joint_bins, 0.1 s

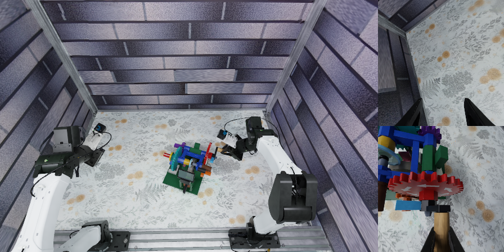R joints -1 89 68 -52 -37 -65, 330 -209 168, 24 60 -76, 93 -36 2, 17. L joints 6 60 68 -55 0 35, 285 335 272, 67 7 -74, -35 -85 -40, 56. Camera -115 -36 903, 63 -1 -78, -2 -100 0

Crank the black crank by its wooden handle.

129 125 126 129 128 129 0 128 128 128 128 128 128 149
